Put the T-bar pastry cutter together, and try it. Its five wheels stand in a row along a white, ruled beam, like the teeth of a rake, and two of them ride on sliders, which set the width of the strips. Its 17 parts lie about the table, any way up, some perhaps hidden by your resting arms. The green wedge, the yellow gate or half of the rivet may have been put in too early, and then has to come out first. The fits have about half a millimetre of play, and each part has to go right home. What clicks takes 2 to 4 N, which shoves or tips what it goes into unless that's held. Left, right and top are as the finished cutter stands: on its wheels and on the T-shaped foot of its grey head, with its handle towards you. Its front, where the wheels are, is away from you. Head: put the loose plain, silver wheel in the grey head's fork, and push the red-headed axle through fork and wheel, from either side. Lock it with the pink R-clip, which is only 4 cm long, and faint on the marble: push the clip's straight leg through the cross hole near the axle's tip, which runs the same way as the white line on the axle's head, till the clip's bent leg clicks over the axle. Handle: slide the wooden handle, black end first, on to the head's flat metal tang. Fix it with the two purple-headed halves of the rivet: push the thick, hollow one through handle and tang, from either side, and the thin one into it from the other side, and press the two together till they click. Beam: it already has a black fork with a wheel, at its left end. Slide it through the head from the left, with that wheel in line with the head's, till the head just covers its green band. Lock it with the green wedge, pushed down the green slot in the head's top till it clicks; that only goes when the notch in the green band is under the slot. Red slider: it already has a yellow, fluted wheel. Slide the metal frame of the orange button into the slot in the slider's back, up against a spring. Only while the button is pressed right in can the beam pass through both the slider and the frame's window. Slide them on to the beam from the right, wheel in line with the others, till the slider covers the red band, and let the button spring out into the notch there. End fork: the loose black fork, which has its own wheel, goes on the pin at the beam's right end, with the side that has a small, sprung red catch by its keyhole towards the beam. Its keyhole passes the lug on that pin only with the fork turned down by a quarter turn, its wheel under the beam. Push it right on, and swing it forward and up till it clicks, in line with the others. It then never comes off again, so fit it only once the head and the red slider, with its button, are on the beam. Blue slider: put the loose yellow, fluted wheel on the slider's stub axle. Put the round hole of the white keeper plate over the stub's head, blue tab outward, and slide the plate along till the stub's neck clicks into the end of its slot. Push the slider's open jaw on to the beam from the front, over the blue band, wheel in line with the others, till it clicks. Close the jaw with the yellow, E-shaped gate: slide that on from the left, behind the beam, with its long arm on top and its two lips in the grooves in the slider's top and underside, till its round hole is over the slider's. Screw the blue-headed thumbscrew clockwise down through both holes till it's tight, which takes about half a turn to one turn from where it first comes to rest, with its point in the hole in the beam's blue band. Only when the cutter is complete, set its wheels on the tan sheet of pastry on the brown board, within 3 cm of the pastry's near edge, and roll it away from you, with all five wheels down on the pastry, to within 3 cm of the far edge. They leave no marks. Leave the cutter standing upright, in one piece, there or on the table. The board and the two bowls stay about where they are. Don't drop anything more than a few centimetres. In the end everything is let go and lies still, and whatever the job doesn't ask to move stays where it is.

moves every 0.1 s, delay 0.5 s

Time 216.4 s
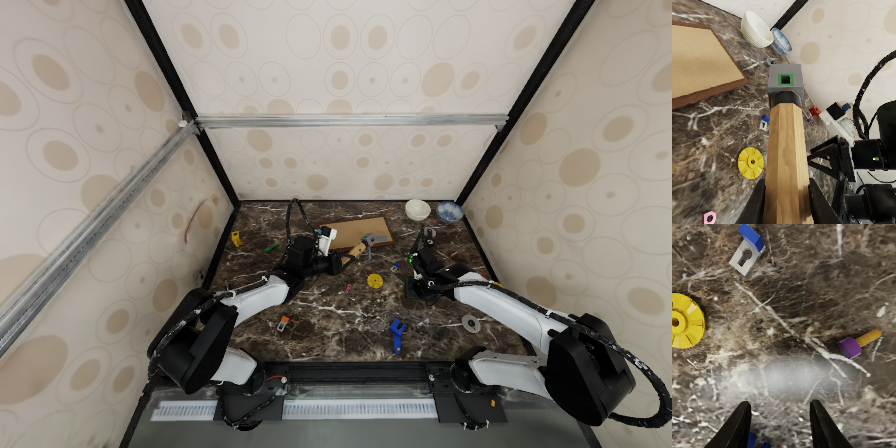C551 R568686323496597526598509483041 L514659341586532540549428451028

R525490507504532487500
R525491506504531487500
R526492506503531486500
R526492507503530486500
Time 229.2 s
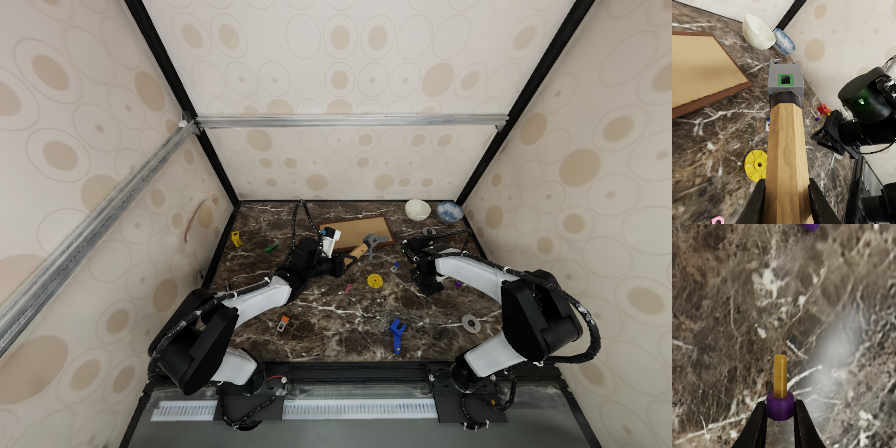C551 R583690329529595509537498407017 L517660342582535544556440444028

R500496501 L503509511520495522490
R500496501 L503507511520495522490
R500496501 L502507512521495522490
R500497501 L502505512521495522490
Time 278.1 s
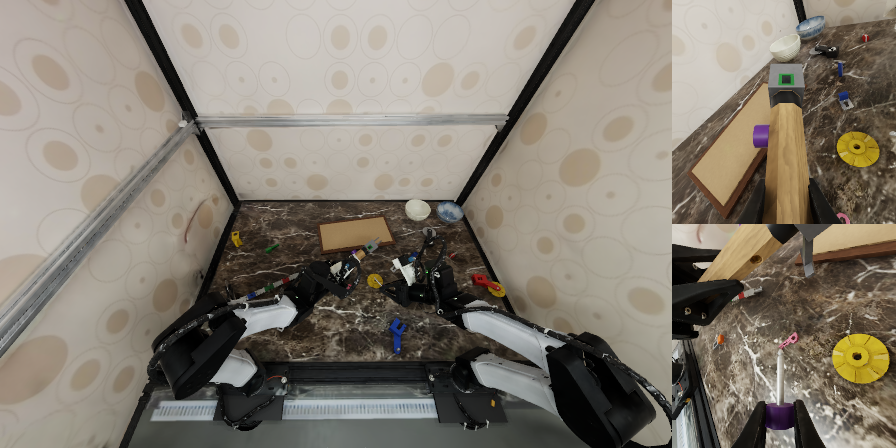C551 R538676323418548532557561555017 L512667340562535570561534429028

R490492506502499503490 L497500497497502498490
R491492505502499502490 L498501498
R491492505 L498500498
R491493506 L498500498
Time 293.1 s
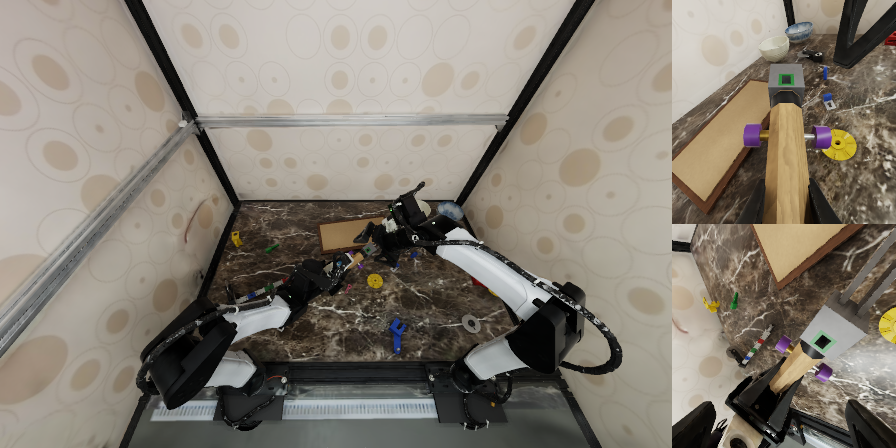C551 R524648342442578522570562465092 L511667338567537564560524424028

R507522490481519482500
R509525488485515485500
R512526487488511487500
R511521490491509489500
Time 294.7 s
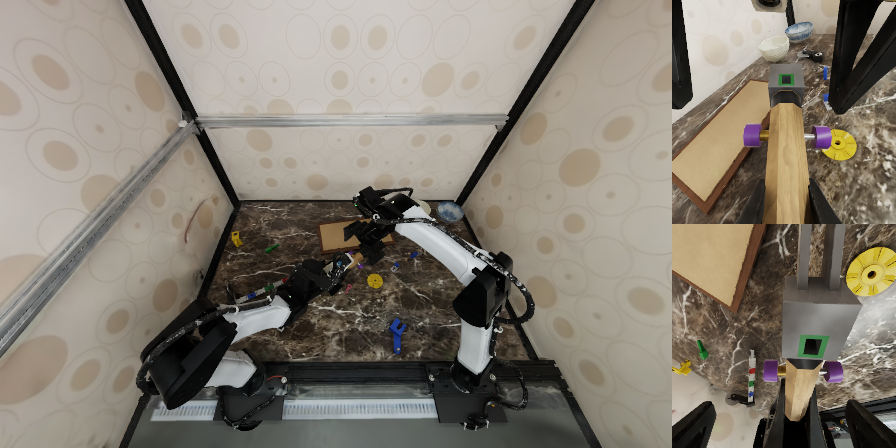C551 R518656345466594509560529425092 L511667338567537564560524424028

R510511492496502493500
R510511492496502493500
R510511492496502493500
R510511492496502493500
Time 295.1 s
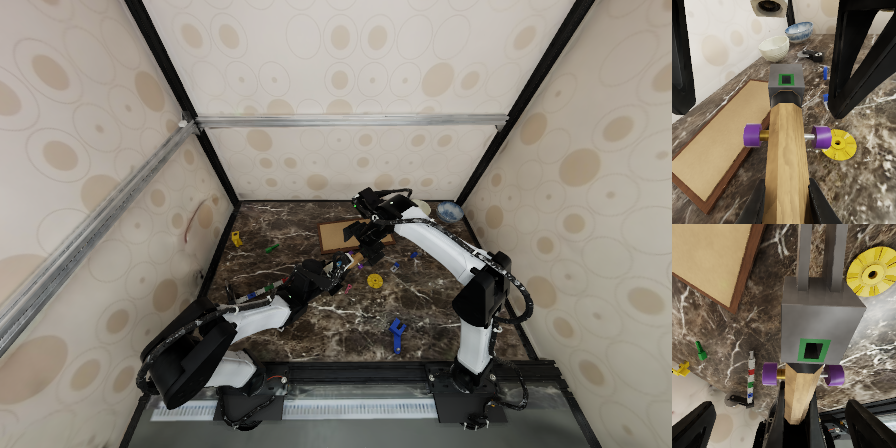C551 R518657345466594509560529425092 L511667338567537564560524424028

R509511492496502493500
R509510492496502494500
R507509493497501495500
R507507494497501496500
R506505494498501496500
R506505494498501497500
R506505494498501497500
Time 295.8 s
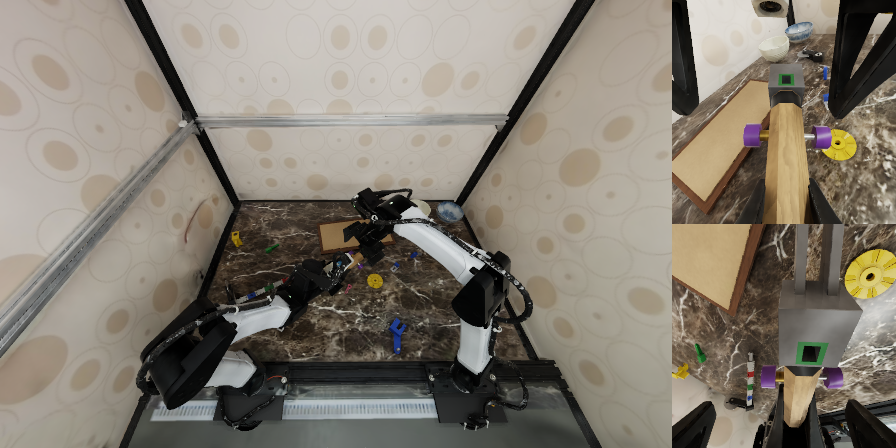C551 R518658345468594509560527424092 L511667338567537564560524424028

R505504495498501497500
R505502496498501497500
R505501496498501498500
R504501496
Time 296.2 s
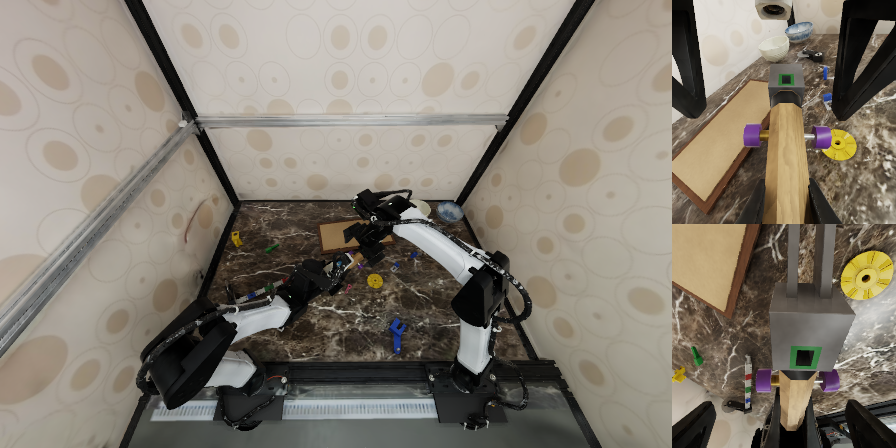C551 R519658345469595509560526424092 L511667338567537564560524424028

R504501496
R504501496
R504501496
R504501496
R504501496
R503501497
R503500498
R502500499
hold
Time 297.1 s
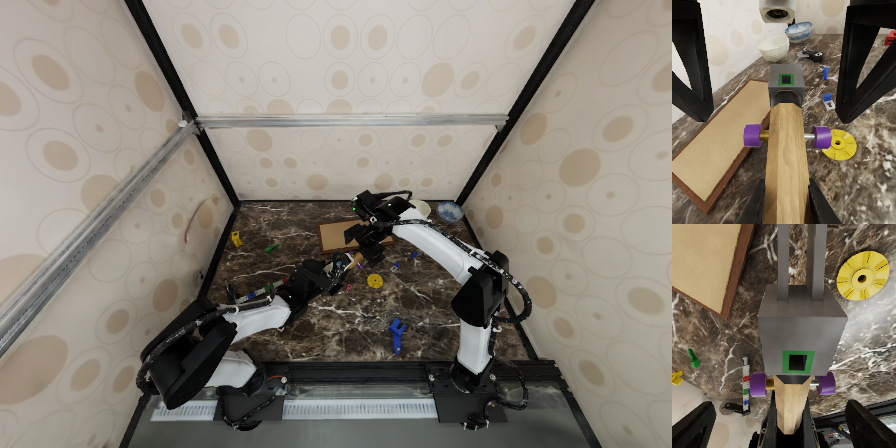C551 R519659344470595508559525423092 L511667338567537564560524424028

hold
hold
R500503499
R499507499502500501500
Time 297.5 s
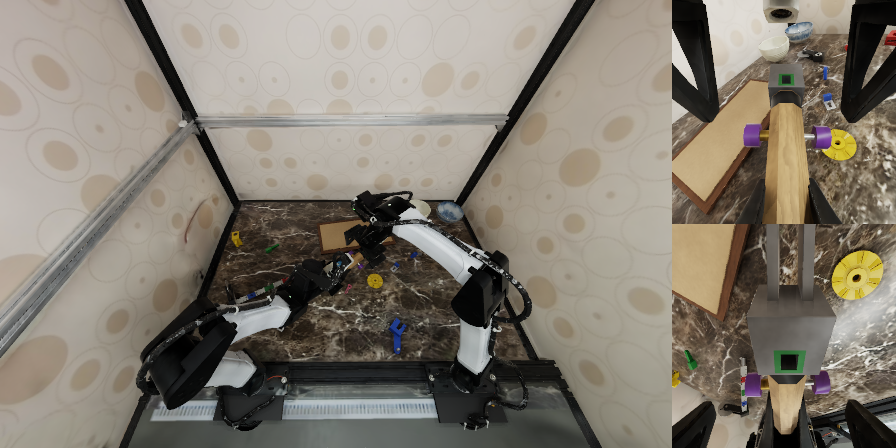C551 R520660343471595507559523423092 L511668338567537564560524424028

R498510498
R496507499504500503500
R492500503506500505500
R491496506506500505500
R491494507506500505500
R493493506505500504500
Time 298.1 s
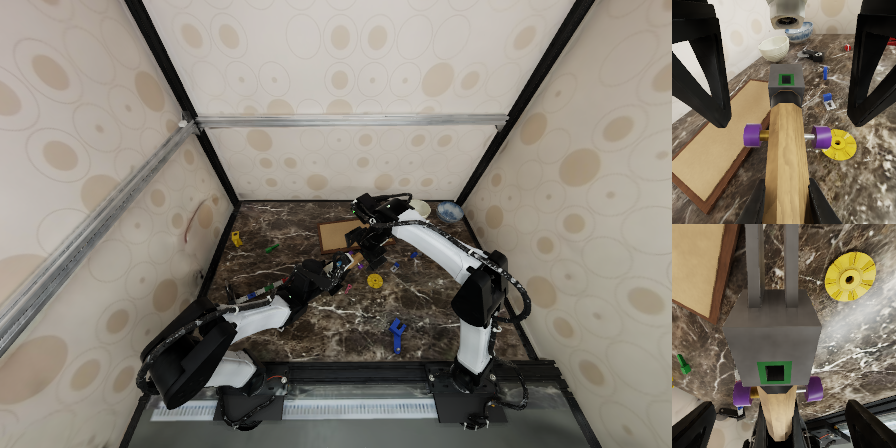C551 R521664342474597503560519422092 L511668338567537564560524424028

R494496504504500504500
R494498503504500503500
R494500503504499503500
R494499503504499503500
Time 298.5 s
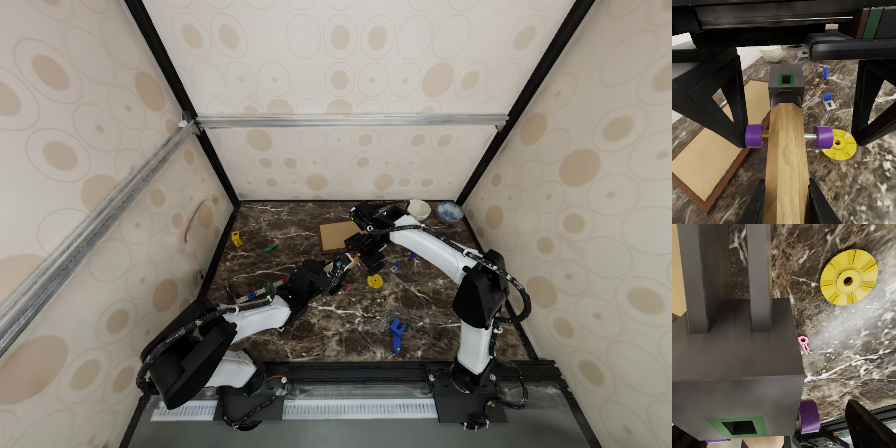C551 R520667342473596505560521422092 L511668338567537564560524424028

R494496504504499503500
R495494504503500503500
R496493503503500503500
R496493503503500502500
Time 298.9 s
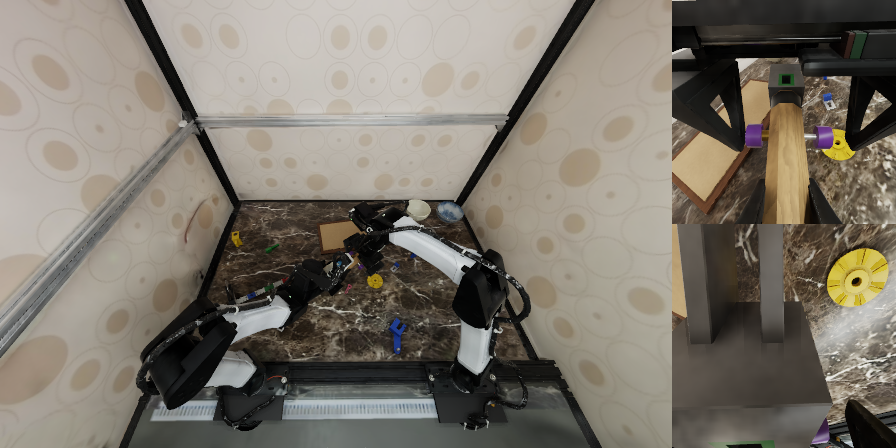C551 R519669342473596505559521422092 L511668338567537564560524424028

R496493503503500502500
R496493503503500502500
R496493503503499503500
R496493503503499503500
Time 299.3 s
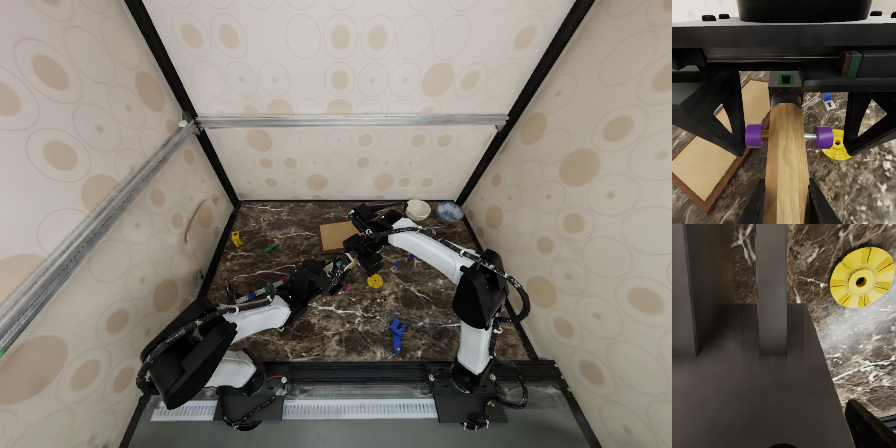C551 R519670342472596506559522423092 L511668338567537564560524424028

R497494502503499502500
R497494502502500502500
R498494501
R498494501
R498494501
R498494501
R498494501
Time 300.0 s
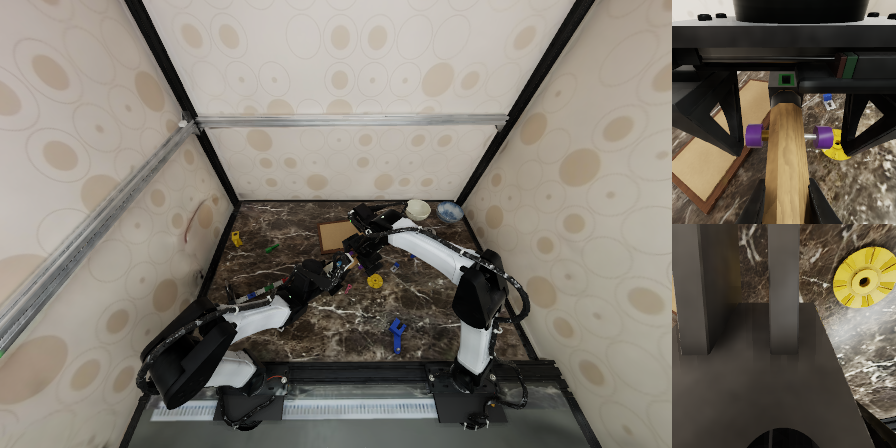C551 R518670342472596507559523423092 L511668338567537564560524424028

R498494501
R498494501
R499495501
R499496500
R500497500
R500498500
R500498500
R500498500
hold
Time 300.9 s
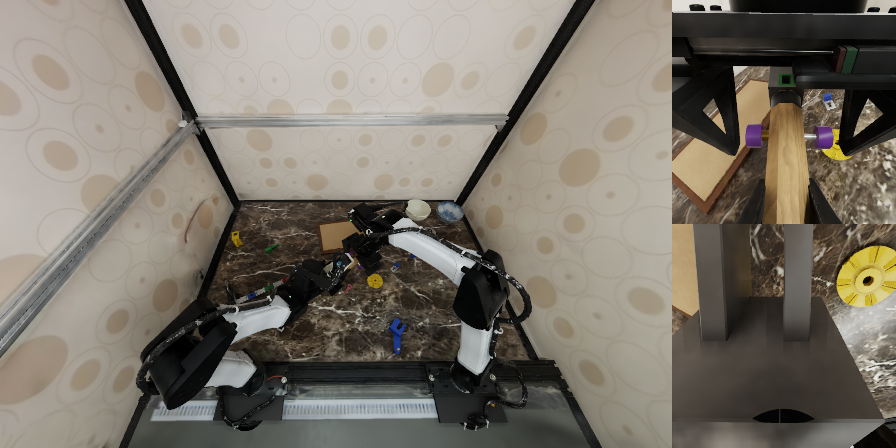C551 R518669343471595508559524423092 L511668338567537564560524424028

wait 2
R500499500500499501460
R500499500500499501460
R500499500500500500460
R501500499500500500460
R501500499499500500460
R501500499499500500460
R501500499499499500460
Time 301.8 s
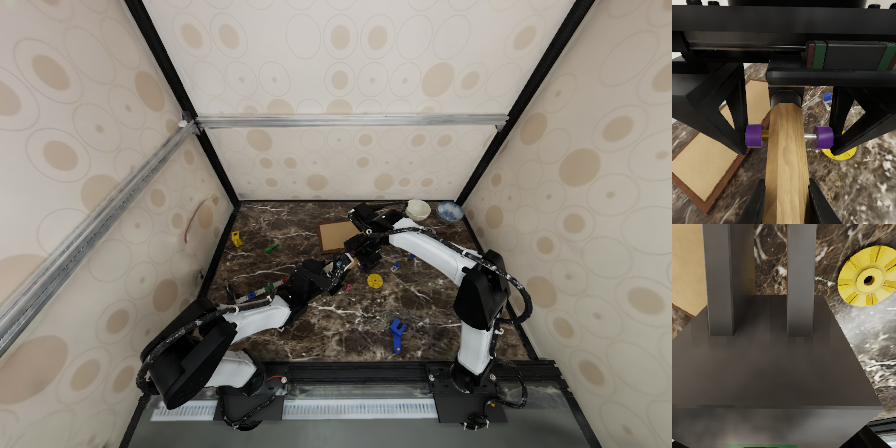C551 R518669343470595509559526423053 L511668338567537564560524424028

hold
hold
hold
hold
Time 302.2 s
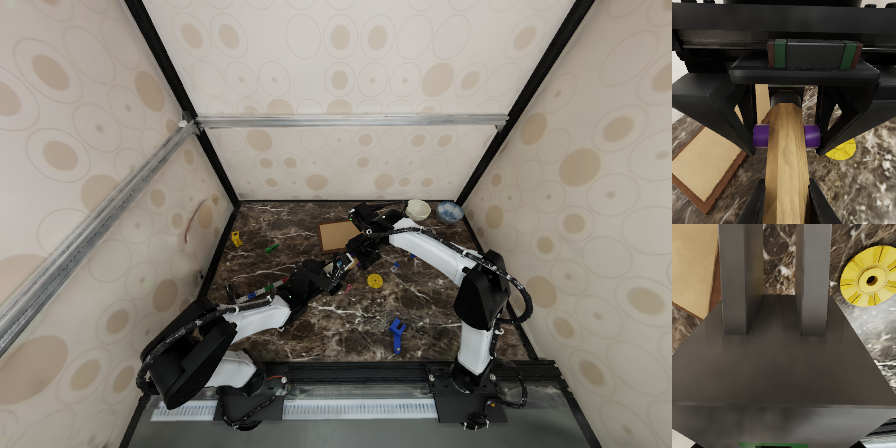C551 R518669343470595509559526423051 L511668338567537564560524423028

R501500499499500500514
R500500499500500500514
R500500500500500500513
hold
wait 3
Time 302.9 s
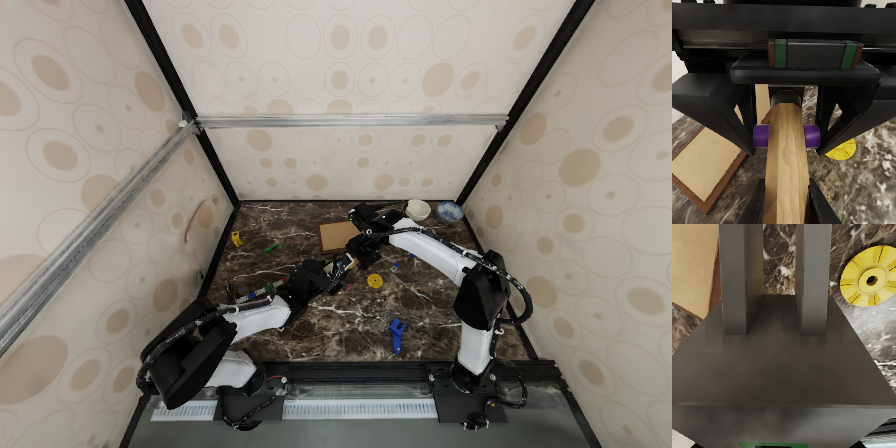C551 R518669343470595509559526423064 L511668338567537564560524423028

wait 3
R502494500
R503488499
R509476498500499500518
R513464498501499500518
R525465493501495500509
R537473489499492498500
R546483485497490496500
R534496487496491496500
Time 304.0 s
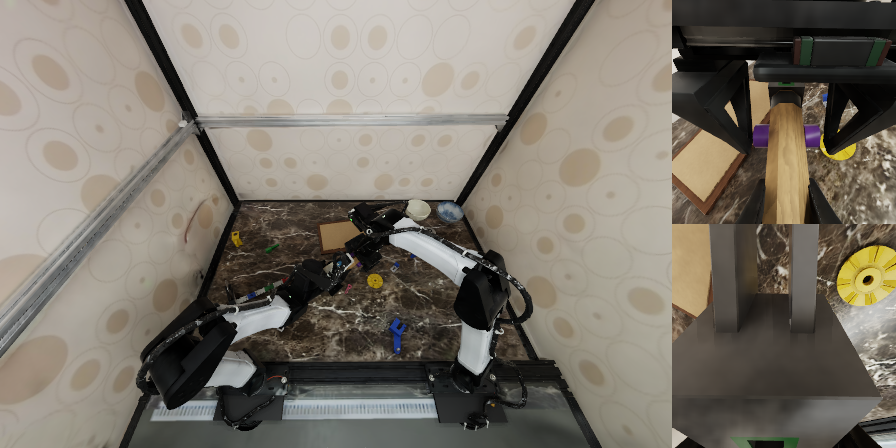C551 R518667342471595508559525423073 L511668338567537564560524424028

R534504484495489495500
R535508483496487496500
R543507481496486496500
R533503486497489497500
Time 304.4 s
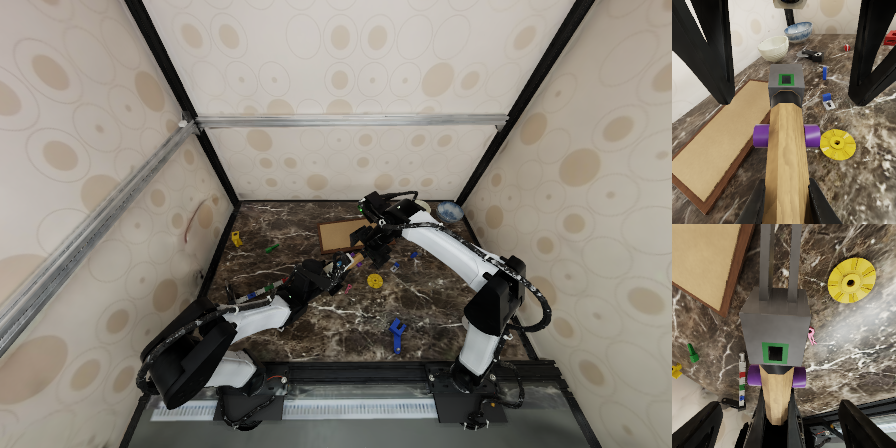C551 R526655341469595510563528427082 L511668338567537564560524424028

R532503486498487498500
R534507485497486497500
R542510482496485497500
R532506486497488497500
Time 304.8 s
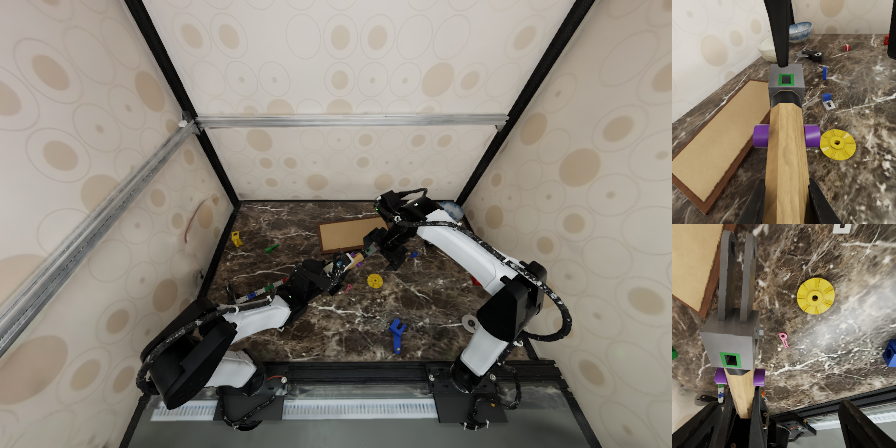C551 R538656337472596503570523433082 L511668338567537564560524424028

R531507485497487498500
R533509484497485497500
R541512481495485497500
R544512480496484496500
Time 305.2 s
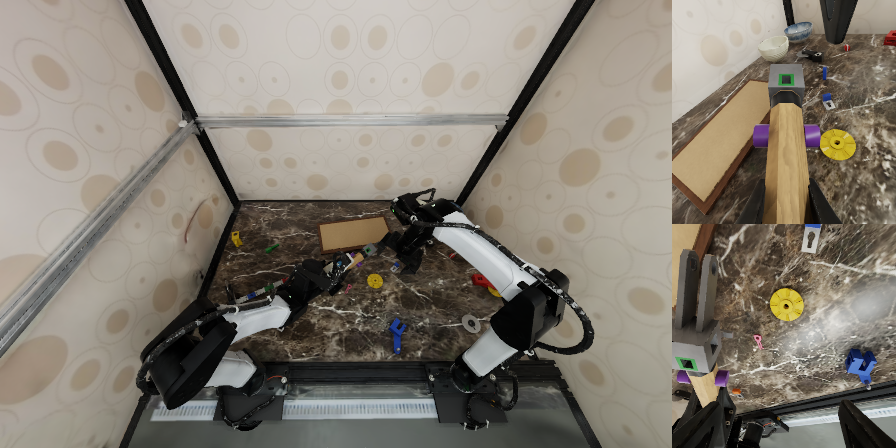C551 R549657333474597499578520441082 L511668338567537564560524424028

R544512479496483496500
R542512479496482496500
R543513480496482496500
R544515480496482496500
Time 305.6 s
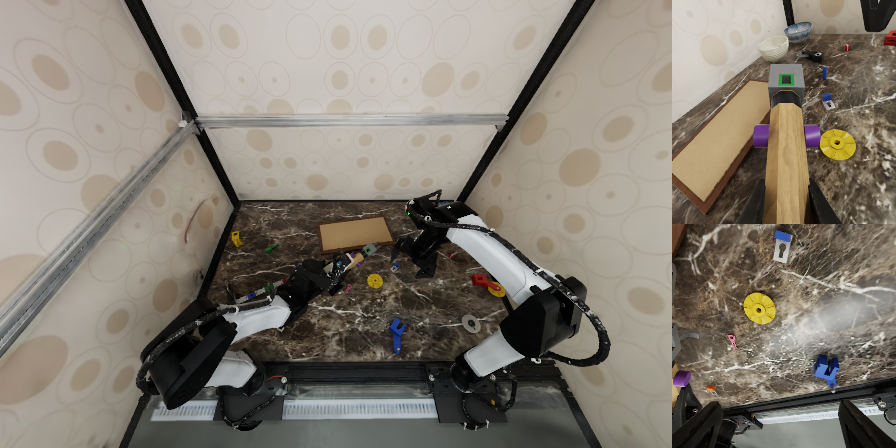C551 R559659330476597495584518449082 L511668338567537564560524424028

R543515480496482496500
R542515479496482496500
R542516479496482496500
R541516479495482496500
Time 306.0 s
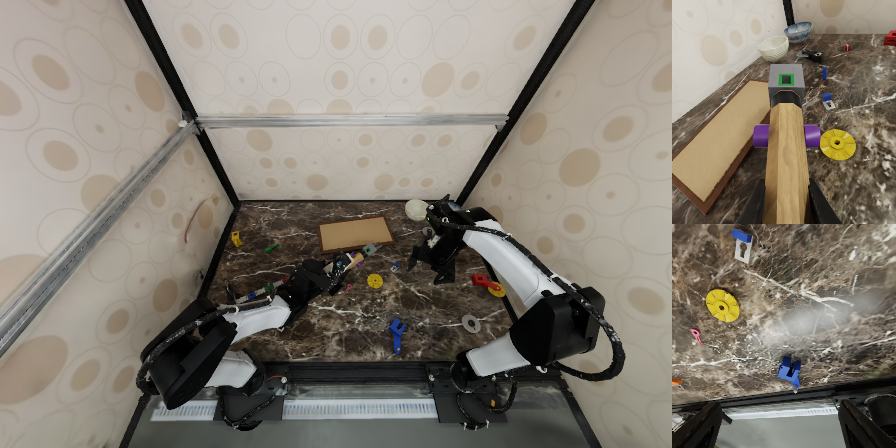C551 R572662325479597490591515461082 L511668338567537564560524424028

R542517480495482496500
R541518480496482496500
R541519480496482496500
R540520482497482496500
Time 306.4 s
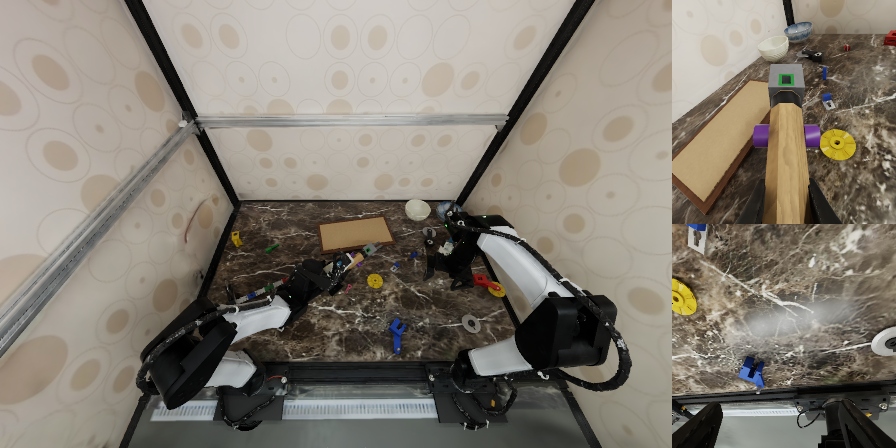C551 R585666320484598485596512474082 L511668338567537564560524424028

R540522484497482496500
R539523484497483497500
R529517488498487497500
R523519490498488498500
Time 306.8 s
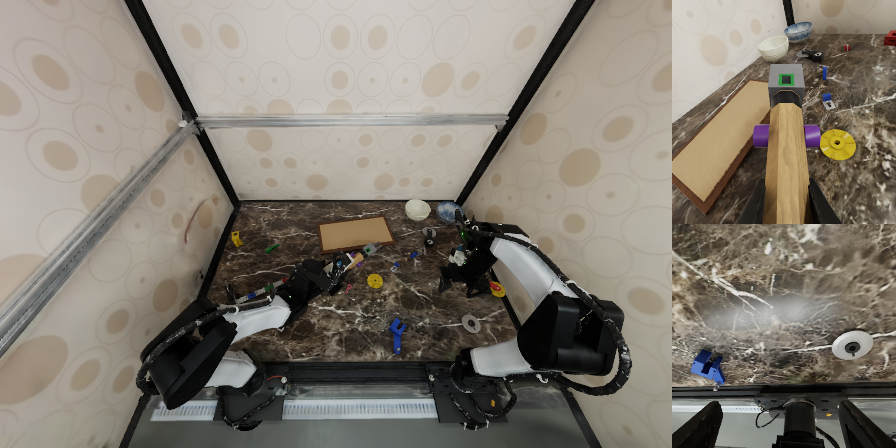C551 R598671314489597480599508486082 L511668338567537564560524424028

R518521491498490498500
R517522490498492499500
R515520491498494499500
R513517493498495499500
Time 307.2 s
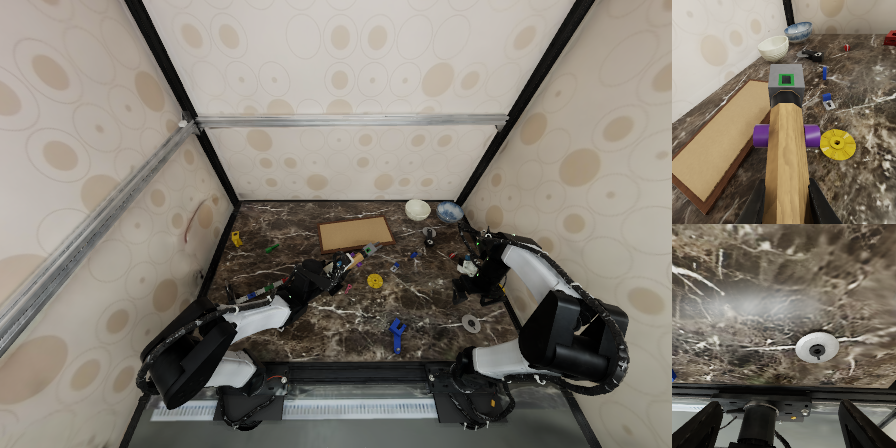C551 R609677309494597477600505499082 L511668338567537564560524424028

R511515494498495499500
R509513494498496499500
R506510494497497500500
R504511494497499500500
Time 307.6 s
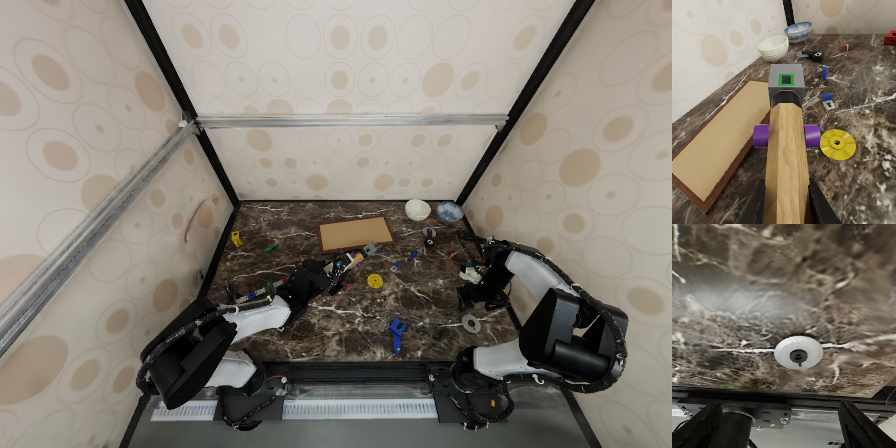C551 R614682306497597476600504507082 L511668338567537564560524424028

R502512494497500500500
R501514492496500501500
R501513492496500501500
R502510494496500501500
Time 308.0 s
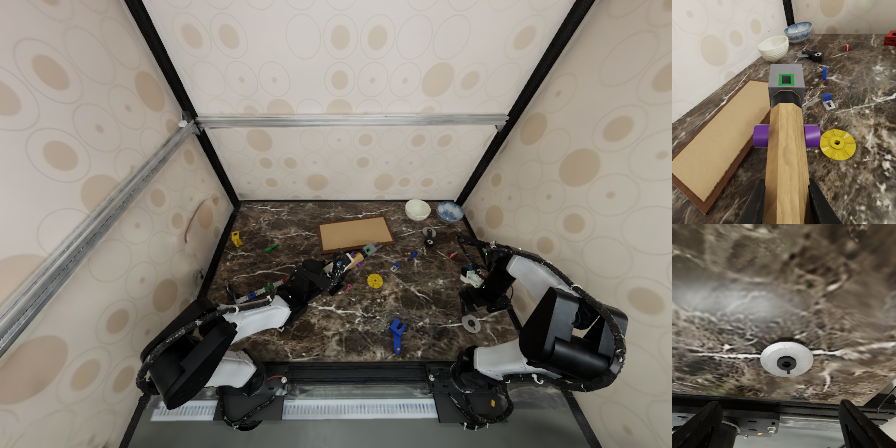C551 R616685306500597478599503511082 L511668338567537564560524424028

R502508494496500501500
R501507494496501501500
R501506494496501501500
R500506493495501501500
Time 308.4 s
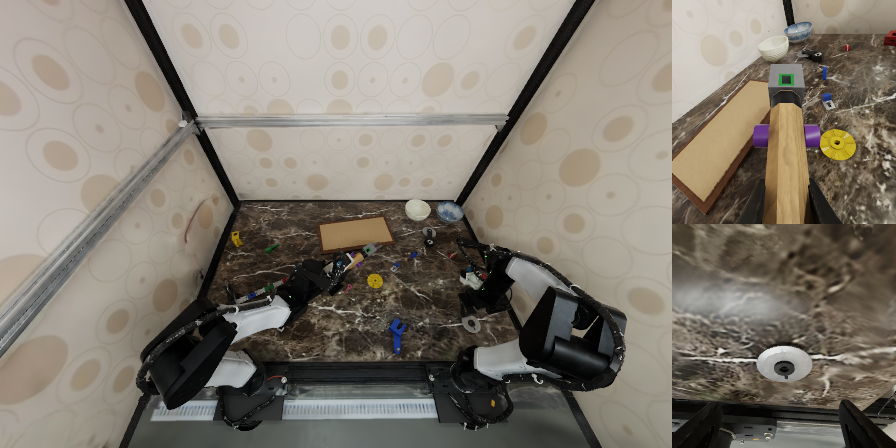C551 R617687305500598478599503512082 L511668338567537564560524424028

R500506493495501501500
R500506493495501501500
R500506493495501501500
R500506493495501501500
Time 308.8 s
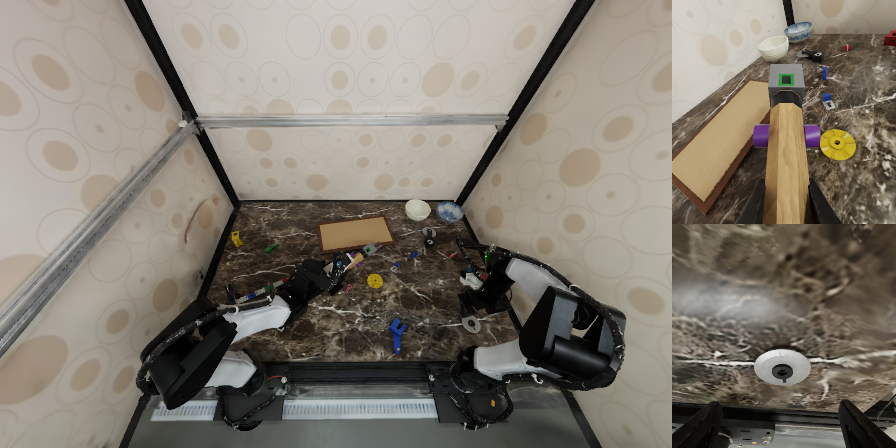C551 R617688305500598479599502512082 L511668338567537564560524424028

R500506493495501501500
R500505494496501501500
R500503495
R500501497
R499500498
R499500498
R499500498
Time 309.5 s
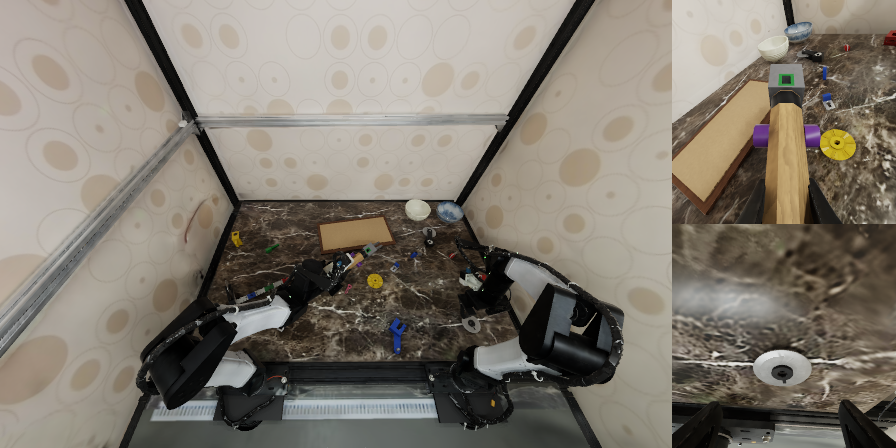C551 R617689304500597476599503512082 L511668338567537564560524424028

R499500498
R499500498
R499500498
R499500498
R499500498
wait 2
R500508496
R500515494498500499500
R501516495
R503515500
R505513504503500497500
R505513504503500497500
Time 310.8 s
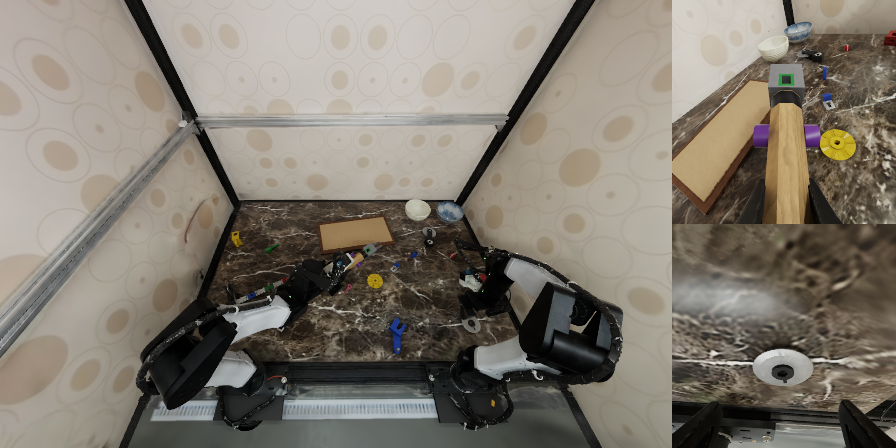C551 R617690304500597475599503512082 L511668338567537564560524424028

R505512504502500497500
R505511504502500497500
R505508505502500497500
R504508504502500498500
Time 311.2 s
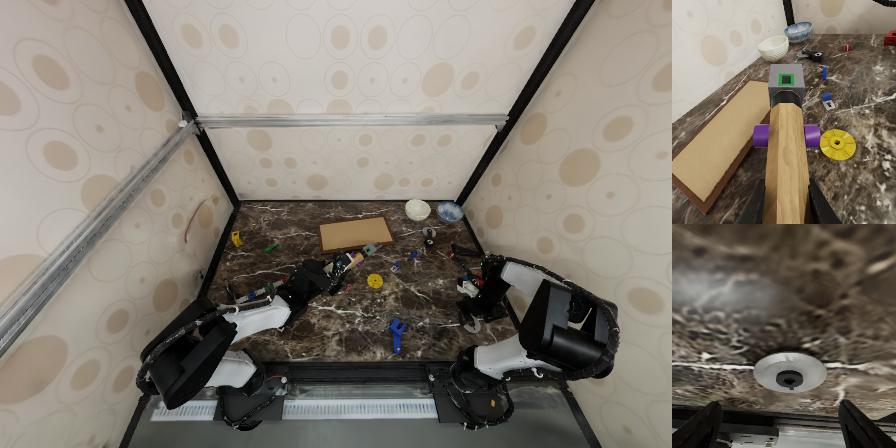C551 R616694300499596471599504511082 L511668338567537564560524424028

R504508504
R503507504
R503504504
R503502505
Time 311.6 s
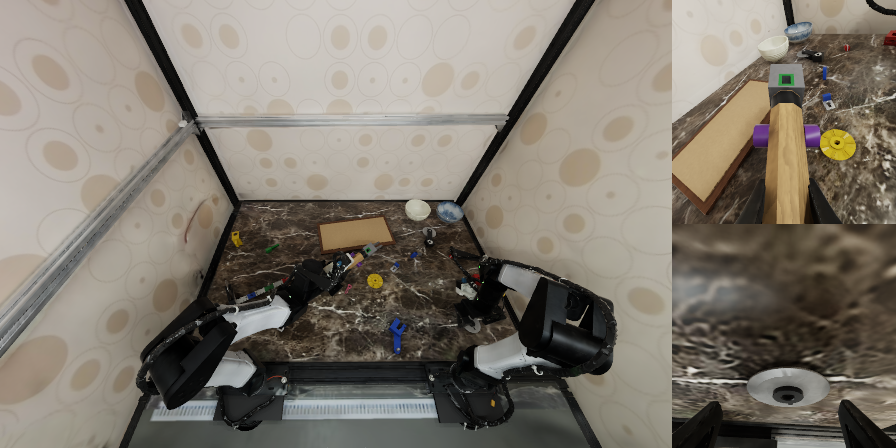C551 R616698300501596471599503512082 L511668338567537564560524424028

R503501504
R503501504
R503501504
R503501504
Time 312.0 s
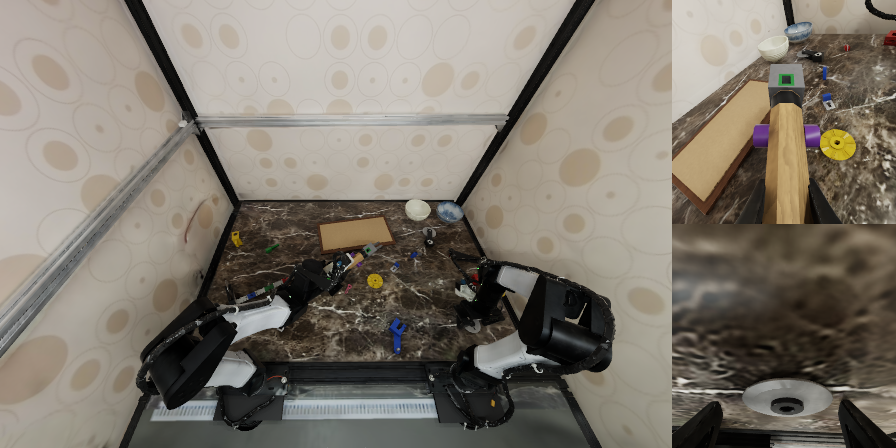C551 R617699299501596471599502511082 L511668338567537564560524424028

R503501504
R502501504
R502501503
R501501502
R501501502
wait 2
R501500501501500500495
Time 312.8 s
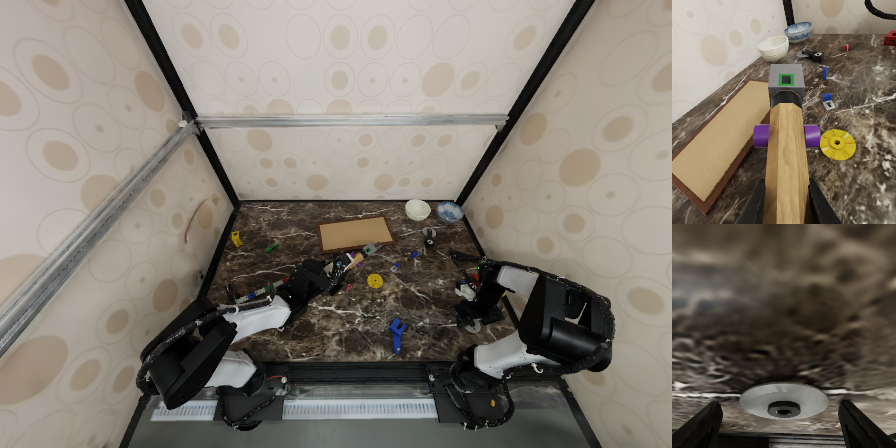C551 R617699300502596472599501511082 L511668338567537564560524424028

R501500501501500500495
R500500501500500500493
R500500501500500500493
R500500501500499500493
R500500501500499500493
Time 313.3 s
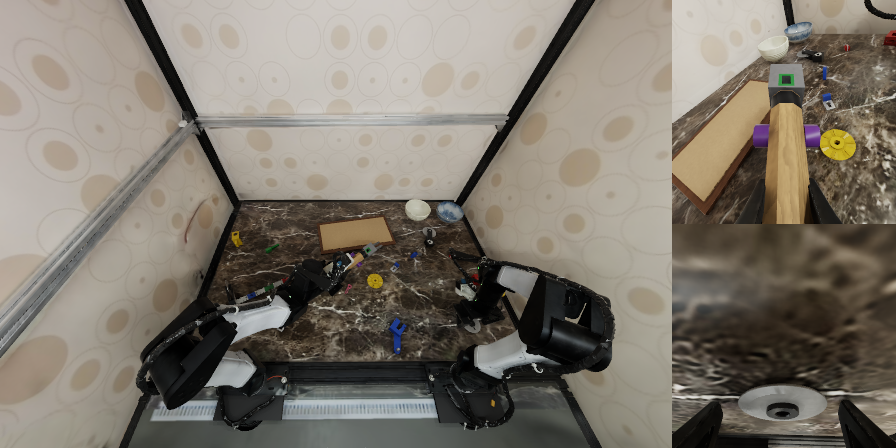C551 R617700300502596472599501511080 L511668338567537564560524424028

R500500501500499500493
R500500501500499500493
R500500501501500500493
R500500501501500500493
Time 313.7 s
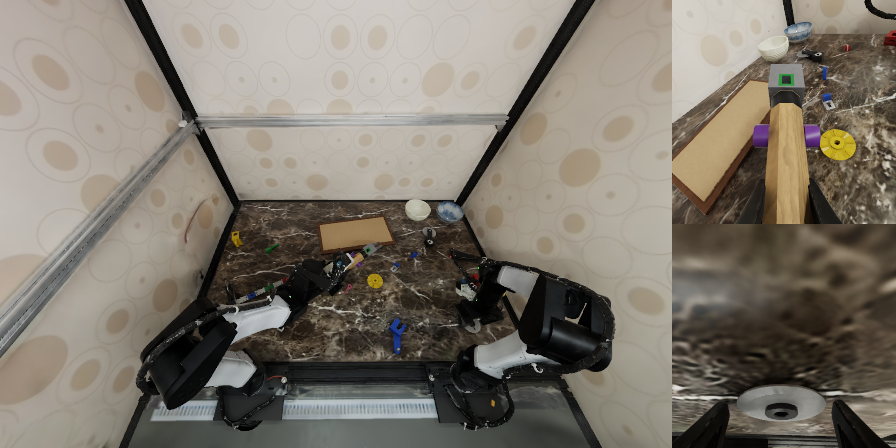C551 R617700300502596472599501511070 L511668338567537564560524424028

R500500501501500500493
R500500501501500500495
R500500501501499500495
R499500501501499500506
